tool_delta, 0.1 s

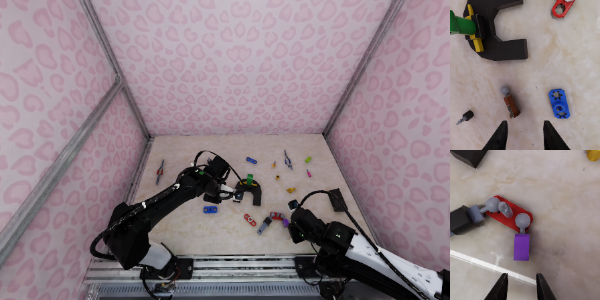R 276 815 276, -16 87 48, 95 0 31, 28. L -31 735 389, 23 93 28, -26 33 -91, 36. Camera 872, -1 75 66, 100 1 0

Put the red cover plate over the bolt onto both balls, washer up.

R500500500500500500499 L503501501499501501501
